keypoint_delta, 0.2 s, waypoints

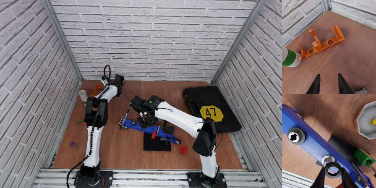R 46 745 371, -2 99 14, 90 -4 44, 27. L -261 815 674, -67 61 43, 67 23 71, 29. Camera 891, 1 78 63, 100 -2 0

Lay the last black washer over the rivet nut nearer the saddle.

R494499499518499511468502488 L470534521457463488485485477
